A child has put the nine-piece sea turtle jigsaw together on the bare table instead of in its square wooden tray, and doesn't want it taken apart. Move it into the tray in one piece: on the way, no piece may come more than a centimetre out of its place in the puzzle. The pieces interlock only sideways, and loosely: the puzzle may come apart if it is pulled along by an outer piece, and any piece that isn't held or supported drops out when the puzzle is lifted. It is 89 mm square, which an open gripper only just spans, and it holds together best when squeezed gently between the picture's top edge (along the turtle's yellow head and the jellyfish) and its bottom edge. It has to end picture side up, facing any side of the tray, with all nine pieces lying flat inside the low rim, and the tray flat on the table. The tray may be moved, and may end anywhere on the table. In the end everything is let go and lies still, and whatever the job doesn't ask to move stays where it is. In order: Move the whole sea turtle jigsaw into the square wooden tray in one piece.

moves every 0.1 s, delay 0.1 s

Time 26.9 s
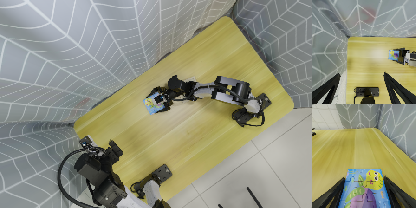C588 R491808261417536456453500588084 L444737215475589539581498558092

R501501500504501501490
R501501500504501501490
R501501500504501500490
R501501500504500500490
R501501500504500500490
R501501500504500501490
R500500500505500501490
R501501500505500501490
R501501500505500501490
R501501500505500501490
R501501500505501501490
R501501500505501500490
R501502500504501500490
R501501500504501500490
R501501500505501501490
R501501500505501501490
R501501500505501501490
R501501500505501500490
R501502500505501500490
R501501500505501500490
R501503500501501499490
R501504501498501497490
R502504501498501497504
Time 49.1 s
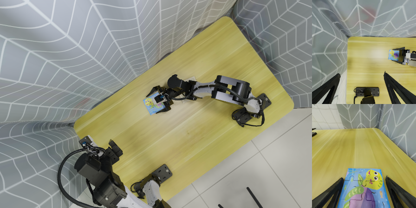C588 R492808261418536455452500588091 L444737215475589539581498558092

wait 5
R501500500501499499500
hold
hold
hold
hold
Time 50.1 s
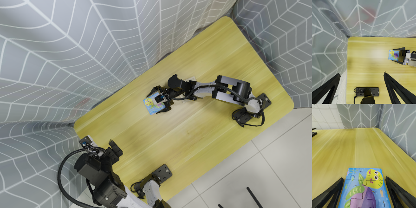C588 R492808261418536455452501588091 L444737215475589539581498558092

R499499500
R498499500
R498499500
R498498500
R498498500
R498499500
R498499500
R498499500
R498498500
R498499500
R498498500
R498499500
R498498500
R498498500
R498498500
R498498500
R498498500
R498498500
R498499500
R498499500
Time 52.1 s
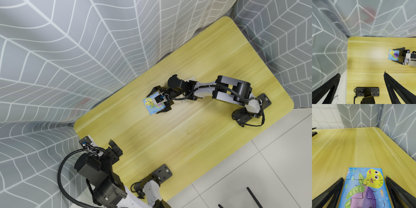C588 R492808261419537455452501588091 L444737215475589539581498558092

R498499500
R498499500
R498498500
R498499501
R498499500
hold
R499500500
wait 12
R499501500
R498501500499501500500
hold
hold
hold
hold
hold
hold
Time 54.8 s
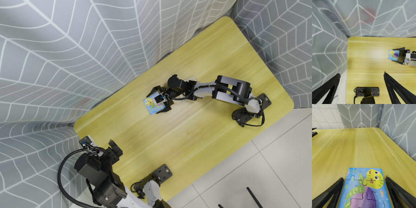C588 R492808261418536455452501588091 L444737215475589539581498558092

hold
R500501501500500500496
hold
hold
hold
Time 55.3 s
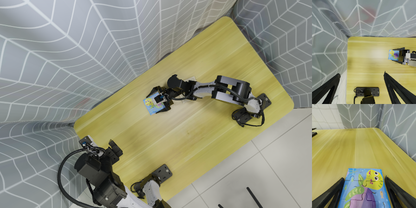C588 R492808261418536455452501588088 L444737215475589539581498558092

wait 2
R501501501500500499495
R500501500500500499495
hold
R500500501
hold
R500500501500500500492
R501500500500500500492
